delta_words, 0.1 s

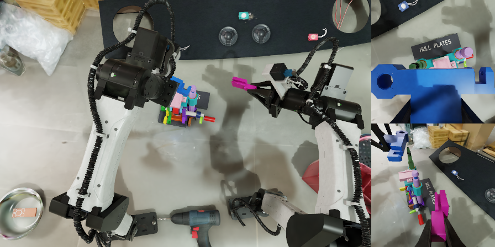R 193 539 279, -77 41 49, 52 -4 86, 16. L -63 529 274, 15 90 40, 90 4 -44, 52. Camera 829, 0 95 31, 100 0 0

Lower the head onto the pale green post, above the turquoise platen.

R left 3 up 5 near 5 tipnear 1 ccw 1 tipleft 4 close 16 L right 14 down 6 away 7 tipaway 1 cw 2 tipright 3 close 42
